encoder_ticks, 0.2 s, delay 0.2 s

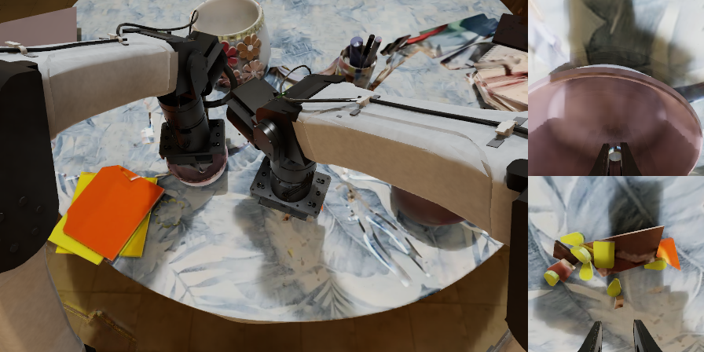R joints 42 111 77 -57 0 62, 264 -19 44, 0 0 -100, -35 -94 0, 27. L joints -18 117 82 -57 0 -24, 350 137 26, -3 1 -100, 10 -99 -1, 10. Camera 54 6 556, 46 3 -89, 3 -100 -1
2521,3308,2929,1403,2051,2750,27,1843,3379,2984,1398,2049,1778,10

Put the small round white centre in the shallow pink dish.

2523,3313,2922,1404,2050,2751,26,1843,3379,2984,1398,2049,1778,0
